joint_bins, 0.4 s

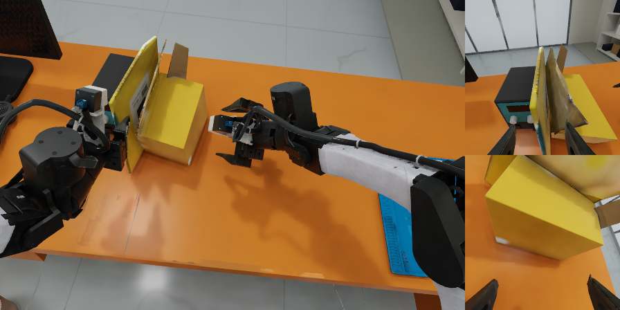R joints 32 133 98 1 -25 -55, 486 -6 92, 40 77 -51, 84 -8 54, 91. L joints -36 92 44 35 -27 -2, 417 201 190, 97 -13 -20, -14 -99 -6, 49. Camera 1 1 705, 57 -4 -82, 4 -100 7

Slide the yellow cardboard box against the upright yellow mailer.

124 87 81 134 124 126 255 126 82 122 72 127 120 152
